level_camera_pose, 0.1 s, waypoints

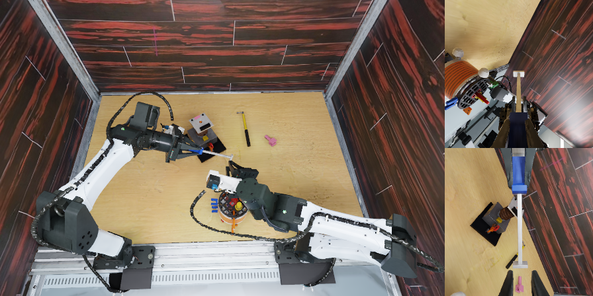R 34 691 335, -43 33 84, 36 -79 49, 17. L -69 675 384, 92 40 -1, 35 -80 48, 17. Camera 936, 1 86 50, 100 -1 0
R508673334457533584536421549017 L483669346592540499535420548017

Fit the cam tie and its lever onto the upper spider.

R511672334460532586538420547018 L483669346592540499536420548000
